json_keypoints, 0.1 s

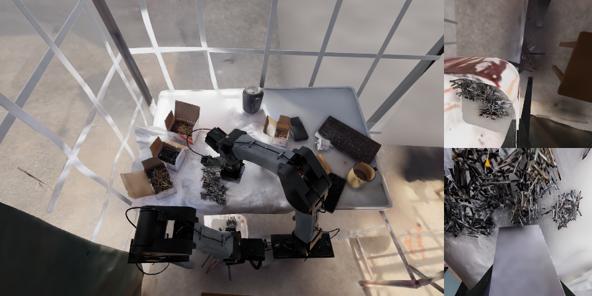R 260 -15 65, 4 -3 -100, 97 -25 4, 44. L 11 -16 -38, 18 -10 -98, -98 -10 -17, 3. Camera -105 26 906, 50 -1 -87, -3 -100 -1
{"right": {"points": [255.6, -11.5, 184.4, 229.3, -7.4, 63.2, 290.8, -23.4, 66.0]}, "left": {"points": [-10.0, -4.1, 79.8, 0.2, -17.6, -39.6, 22.3, -15.3, -35.8]}}

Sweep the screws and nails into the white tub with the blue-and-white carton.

{"right": {"points": [297.4, -13.4, 186.1, 272.4, -10.4, 64.7, 333.2, -24.0, 67.9]}, "left": {"points": [-9.8, -4.1, 79.8, 1.4, -17.4, -39.3, 21.0, -15.4, -36.0]}}
